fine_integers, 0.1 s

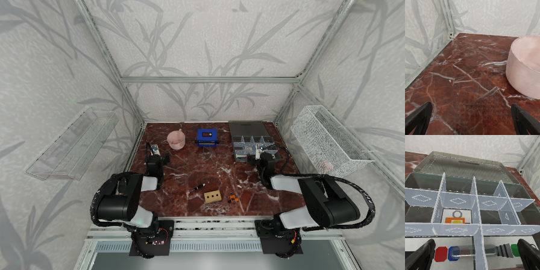R 386 -289 82, 90 -16 -41, -8 -98 20, 93. L 384 348 84, 89 29 -35, 29 -96 -7, 93. Camera -45 55 798, 63 1 -77, 0 -100 -1
38573,-28876,8172,24731,591,15641,9280,38438,34799,8362,-23985,-2937,-16420,9280

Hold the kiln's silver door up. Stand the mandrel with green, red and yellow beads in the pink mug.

38881,-28249,8892,24934,1159,15603,9280,38411,33977,8298,-24075,-2870,-16378,9280
